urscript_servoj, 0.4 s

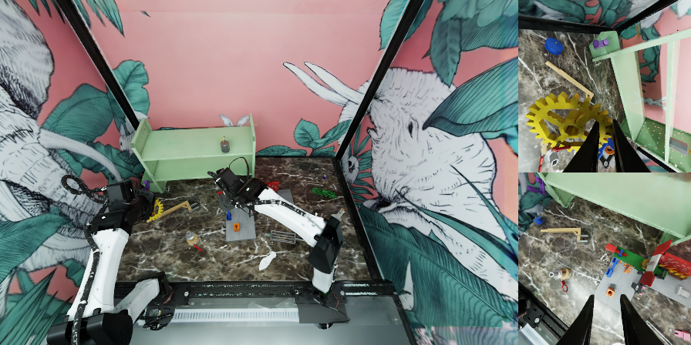R joints 54 105 104 -54 8 20, 294 61 228, 44 36 -82, 55 -83 -7, 32. L joints 12 57 57 -44 3 -68, 293 357 234, 72 10 -69, 69 -22 69, 16. Camera -106 -46 891, 63 -2 -77, -1 -100 2
servoj([0.9407, 1.8303, 1.8083, -0.9505, 0.1413, 0.3453]) # right
rq_move(168) # right
servoj([0.2118, 0.9911, 1.0009, -0.7613, 0.0499, -1.1880]) # left
rq_move(212) # left

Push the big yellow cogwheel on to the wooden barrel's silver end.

servoj([0.8416, 1.9105, 2.0317, -1.1035, -0.2389, 0.4960]) # right
rq_move(153) # right
servoj([0.0928, 0.8660, 0.8784, -0.4546, 0.1089, -1.0208]) # left
rq_move(255) # left
